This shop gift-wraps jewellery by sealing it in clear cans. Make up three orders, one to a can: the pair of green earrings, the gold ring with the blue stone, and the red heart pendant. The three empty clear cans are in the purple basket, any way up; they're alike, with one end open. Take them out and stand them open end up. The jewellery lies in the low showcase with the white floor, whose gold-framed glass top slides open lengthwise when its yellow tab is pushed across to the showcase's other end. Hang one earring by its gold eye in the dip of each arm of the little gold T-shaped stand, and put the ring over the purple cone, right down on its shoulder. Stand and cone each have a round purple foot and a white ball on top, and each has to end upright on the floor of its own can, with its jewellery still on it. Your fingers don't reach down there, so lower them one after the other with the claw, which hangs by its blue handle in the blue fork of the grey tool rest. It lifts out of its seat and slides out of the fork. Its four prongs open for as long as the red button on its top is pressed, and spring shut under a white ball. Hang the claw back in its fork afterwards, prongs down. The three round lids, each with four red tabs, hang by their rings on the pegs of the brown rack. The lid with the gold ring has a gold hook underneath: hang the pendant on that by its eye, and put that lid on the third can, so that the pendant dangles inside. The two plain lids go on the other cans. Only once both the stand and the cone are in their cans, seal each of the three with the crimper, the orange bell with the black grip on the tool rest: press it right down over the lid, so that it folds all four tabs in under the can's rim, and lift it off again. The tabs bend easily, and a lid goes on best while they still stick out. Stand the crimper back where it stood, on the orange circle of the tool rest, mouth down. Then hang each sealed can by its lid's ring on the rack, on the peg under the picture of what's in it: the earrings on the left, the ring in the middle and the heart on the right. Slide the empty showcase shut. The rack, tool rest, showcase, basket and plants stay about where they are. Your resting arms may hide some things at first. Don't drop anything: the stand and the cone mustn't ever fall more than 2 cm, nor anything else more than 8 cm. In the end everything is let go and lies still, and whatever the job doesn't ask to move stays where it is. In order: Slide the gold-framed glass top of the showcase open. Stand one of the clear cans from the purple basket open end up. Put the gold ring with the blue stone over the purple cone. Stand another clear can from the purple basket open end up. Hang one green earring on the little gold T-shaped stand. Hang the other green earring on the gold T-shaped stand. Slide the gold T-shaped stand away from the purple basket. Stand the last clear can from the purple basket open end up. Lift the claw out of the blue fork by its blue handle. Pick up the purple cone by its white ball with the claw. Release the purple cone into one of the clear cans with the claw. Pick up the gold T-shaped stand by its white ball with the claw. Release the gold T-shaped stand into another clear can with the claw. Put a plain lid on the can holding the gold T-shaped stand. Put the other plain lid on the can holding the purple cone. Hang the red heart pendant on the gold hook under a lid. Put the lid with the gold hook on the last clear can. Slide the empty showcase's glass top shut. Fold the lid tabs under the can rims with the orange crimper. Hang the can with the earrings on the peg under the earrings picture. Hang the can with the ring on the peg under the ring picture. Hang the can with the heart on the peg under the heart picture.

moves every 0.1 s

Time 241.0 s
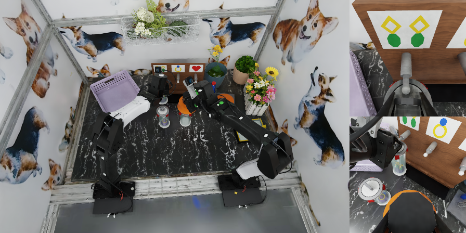C558 R510689393456561566582497558045 L475701428505550586600498496030

R498523503502500502490 L499501504
R497522505503500503490 L499501503
R496519505504500503490 L499502503
R495514507504500503490 L500501501
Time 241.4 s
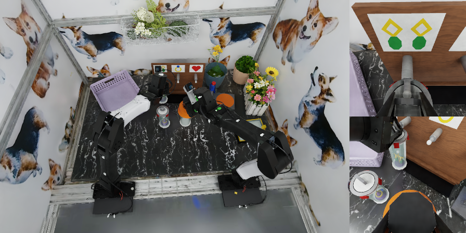C558 R510697393455560566582497558045 L475701429504550586600498496030

R496516505503500502490
R497516505
R497518504
R498519503
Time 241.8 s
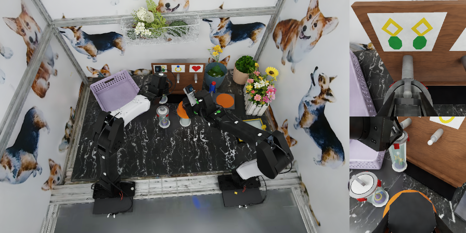C558 R509700393454556568581497558045 L474701429504550586600498496030

R498521503
R499519503
R499518503497501498490
R500516503497501498490
